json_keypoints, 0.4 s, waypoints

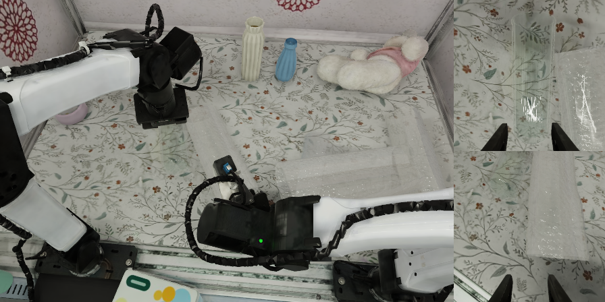R 112 17 111, 60 35 -72, 50 -87 0, 36. L 289 173 133, 24 9 -97, 28 -96 -2, 44. Camera -121 3 692, 52 4 -85, 8 -100 0
{"right": {"points": [40.8, -24.8, 197.5, 98.5, 41.0, 110.8, 126.3, -7.3, 110.5]}, "left": {"points": [260.4, 162.2, 249.2, 298.3, 142.9, 132.6, 280.2, 203.9, 134.0]}}

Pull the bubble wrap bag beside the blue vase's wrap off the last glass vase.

{"right": {"points": [43.9, -23.5, 160.8, 104.0, 40.2, 74.4, 131.0, -7.3, 75.4]}, "left": {"points": [264.8, 163.0, 253.9, 307.4, 143.9, 138.6, 288.0, 205.9, 139.5]}}
